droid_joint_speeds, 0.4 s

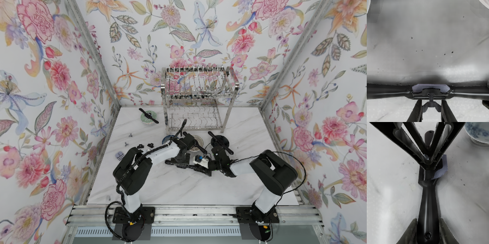R joints 36 101 32 24 -35 -30, 242 -15 13, 14 80 -59, 99 -17 1, 26. L joints -42 104 69 -48 0 -33, 257 71 36, 9 -8 -99, -15 -99 6, 24. Camera -113 69 887, 62 -1 -78, 0 -100 1

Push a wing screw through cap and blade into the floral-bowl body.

[0.00, 0.00, 0.00, 0.00, 0.00, 0.00, 1.00, 0.00, 0.00, -0.04, 0.04, 0.00, 0.00, 0.88]
